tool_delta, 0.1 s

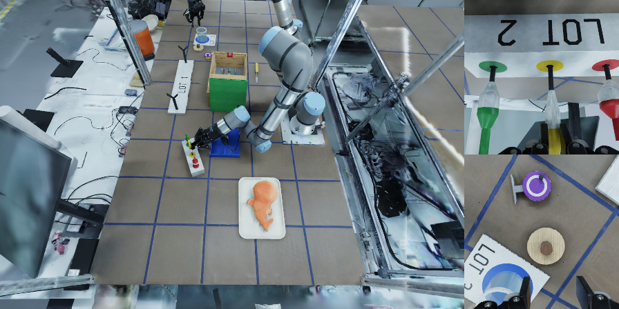R -237 825 1523, -1 100 0, -83 -1 -55, 46. L -173 881 533, -81 49 -31, 36 0 -93, 15. Camera 1014, 3 87 48, 100 -3 0

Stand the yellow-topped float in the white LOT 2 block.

R500500500500500500501 L504499502500500500485
